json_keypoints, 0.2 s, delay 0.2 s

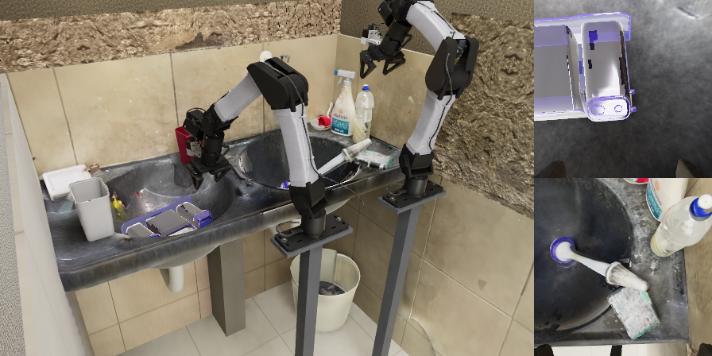R 270 -238 316, 48 -1 -88, -4 -100 -1, 92. L 365 331 31, 31 7 -95, 17 -98 -1, 71. Camera -682 735 663, 75 -45 -49, -51 -86 0
{"right": {"points": [213.1, -237.1, 421.8, 272.3, -182.3, 316.8, 268.2, -294.2, 315.8]}, "left": {"points": [327.5, 322.5, 144.4, 372.8, 285.8, 30.1, 357.0, 375.5, 31.3]}}

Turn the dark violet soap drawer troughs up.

{"left": {"points": [338.3, 336.1, 100.7, 385.0, 303.3, -14.0, 365.3, 390.8, -12.0]}}
